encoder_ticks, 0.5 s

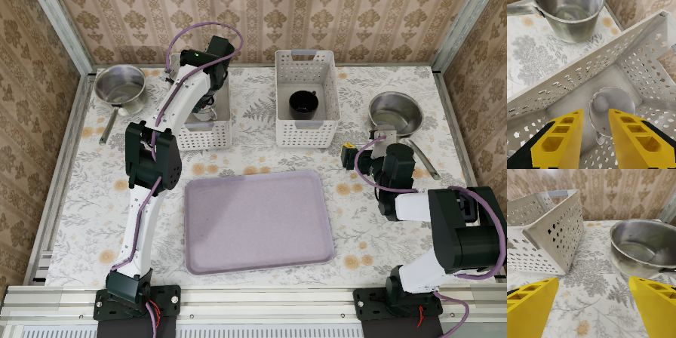R joints 0 89 23 43 -4 2, 386 -270 87, 91 13 -40, 11 -99 -6, 94. L joints -24 139 136 -70 -30 -78, 524 199 121, 39 39 -83, 85 -50 16, 33. Camera -161 28 956, 48 0 -88, 0 -100 0
2045,3061,2305,2539,2002,2070,94,1779,3632,3591,1248,1707,1160,33

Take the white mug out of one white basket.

2045,3061,2305,2539,2002,2070,94,1778,3631,3514,1304,1705,1153,32
